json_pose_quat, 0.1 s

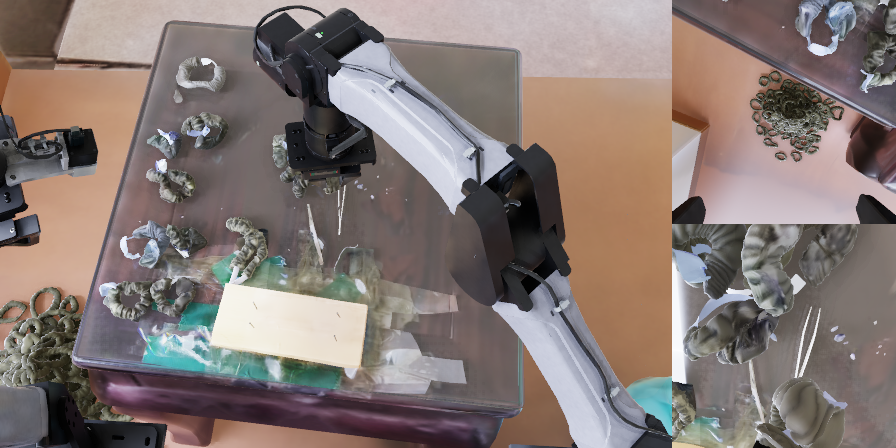R 347 23 78, -1 -1 -100, 18 -98 1, 17. L 252 372 159, 13 0 -99, -91 -39 -12, 92. Camera -88 -7 843, 44 3 -90, 5 -100 0
{"right": {"position": [0.347, 0.023, 0.078], "rotation": [0.006, 0.996, 0.092, -0.004], "gripper": 0.017}, "left": {"position": [0.252, 0.372, 0.159], "rotation": [0.038, -0.832, 0.550, -0.054], "gripper": 0.092}}

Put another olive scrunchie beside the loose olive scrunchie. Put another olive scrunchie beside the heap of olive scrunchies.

{"right": {"position": [0.349, 0.025, 0.086], "rotation": [0.002, 0.996, 0.088, 0.004], "gripper": 0.013}}
